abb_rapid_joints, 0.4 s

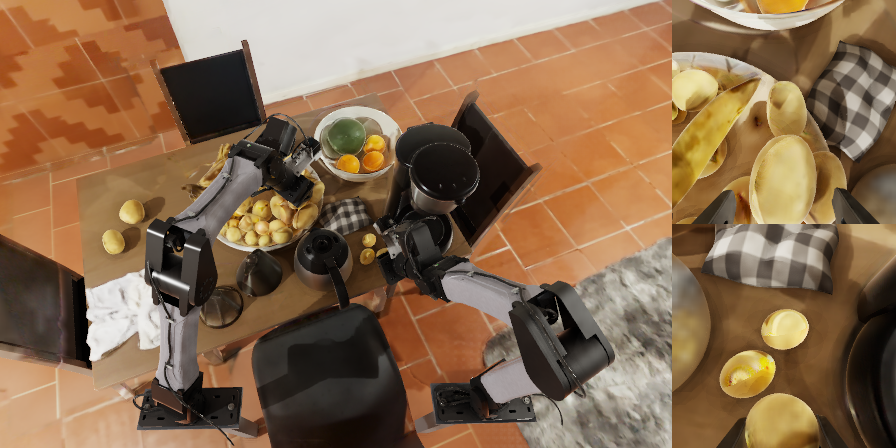R joints 28 87 40 -3 -1 -2, 322 -125 51, 55 33 -77, 51 -86 -1, 41. L joints -23 123 113 -53 9 17, 473 85 129, 34 -30 -89, -67 -74 -1, 61. Camera -103 4 934, 51 -1 -86, -2 -100 0
T_ROB_R: MoveAbsJ [28.3,87.1,40.1,-3.0,-0.9,-1.6], vmax, fine, tool0;
T_ROB_R: g_MoveTo 40.8;
T_ROB_L: MoveAbsJ [-22.9,123.1,112.8,-53.2,8.6,16.9], vmax, fine, tool0;
T_ROB_L: g_MoveTo 61.3;

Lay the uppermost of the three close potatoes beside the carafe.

T_ROB_R: MoveAbsJ [28.3,91.5,39.5,1.6,-1.1,-1.9], vmax, fine, tool0;
T_ROB_R: g_MoveTo 0.0;
T_ROB_L: MoveAbsJ [-23.1,125.0,110.8,-51.1,8.4,16.1], vmax, fine, tool0;
T_ROB_L: g_MoveTo 62.0;
